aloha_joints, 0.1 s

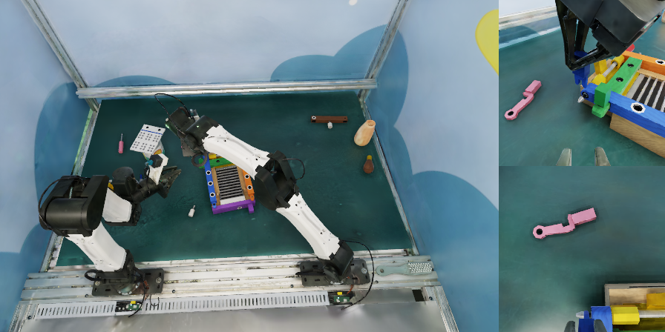R joints 50 145 141 -61 19 36, 418 104 110, 50 9 -86, 16 -99 -1, 11. L joints -2 98 16 64 42 12, 337 181 94, 69 -69 -24, -71 -71 0, 16. Camera -196 -40 946, 54 -3 -84, -5 -100 0
[-0.037, 1.716, 0.287, 1.111, 0.727, 0.211, 0.17, 0.876, 2.530, 2.455, -1.064, 0.327, 0.635, 0.13]

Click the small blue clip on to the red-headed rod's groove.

[-0.038, 1.716, 0.290, 1.103, 0.727, 0.211, 0.16, 0.879, 2.522, 2.446, -1.061, 0.328, 0.636, 0.00]
